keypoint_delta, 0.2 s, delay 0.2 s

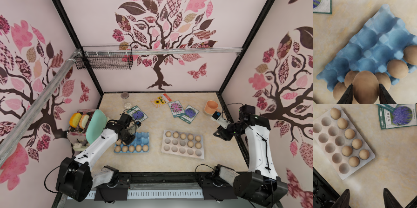R 347 667 344, -34 88 33, 70 1 71, 49. L -180 781 359, 10 96 26, 73 10 -68, 38. Camera 888, -1 77 64, 100 1 0

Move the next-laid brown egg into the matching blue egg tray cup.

R500500500503500503497500497 L501500503500497505508499499
